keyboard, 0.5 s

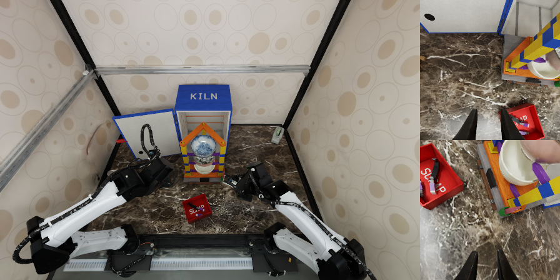R 115 757 355, -49 78 40, 30 -28 91, 21. L -202 678 368, 2 78 63, 99 -12 11, 27. Camera 907, 0 77 64, 100 0 0

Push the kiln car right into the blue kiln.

R> a20 f10 s4 i4 q3 l10 x1 L> a54 r1 w33 k5 q3 l8
